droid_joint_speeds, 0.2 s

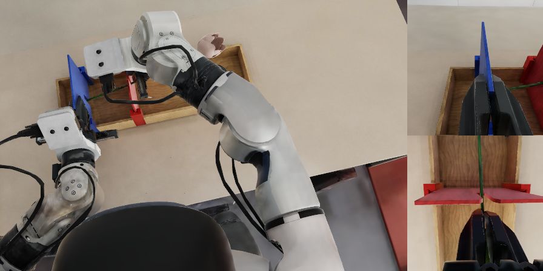R joints -94 -12 62 52 7 32 70, 368 44 92, 10 27 -96, 99 10 13, 2. L joints -20 51 -35 -37 -60 16 62, 330 152 104, 96 8 -25, 8 -100 0, 3. Camera 70 -32 682, 28 -4 -96, -14 -99 0

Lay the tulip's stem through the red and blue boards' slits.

[0.00, 0.00, 0.00, 0.00, 0.00, 0.00, 0.00, 1.00, 0.05, -0.05, -0.05, 0.09, 0.12, -0.08, -0.07, 1.00]
